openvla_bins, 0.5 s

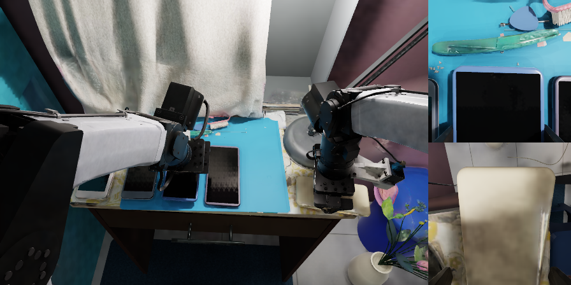R 233 96 618, 17 59 79, -17 81 -56, 88. L -67 38 661, 4 18 98, 100 4 -5, 74. Camera 581, -1 -59 -81

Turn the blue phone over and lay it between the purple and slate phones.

128 128 128 128 128 128 235 128 128 128 128 128 128 170
